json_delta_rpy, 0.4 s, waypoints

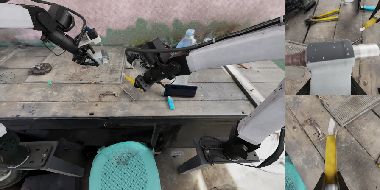R 271 -38 120, 38 53 -76, 81 -59 -1, 17. L 372 156 178, 14 -66 -74, -98 -18 -3, 52. Camera -109 -43 502, 63 -4 -77, -3 -100 2

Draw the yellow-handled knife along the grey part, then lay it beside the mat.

{"right": {"position": {"x": 39.8, "y": -6.2, "z": -10.0}, "rotation": {"roll": -2.5, "pitch": 2.4, "yaw": -6.9}, "grip": 0.00}, "left": {"position": {"x": 41.5, "y": 48.8, "z": -60.0}, "rotation": {"roll": 9.7, "pitch": 4.8, "yaw": 7.9}, "grip": 0.12}}
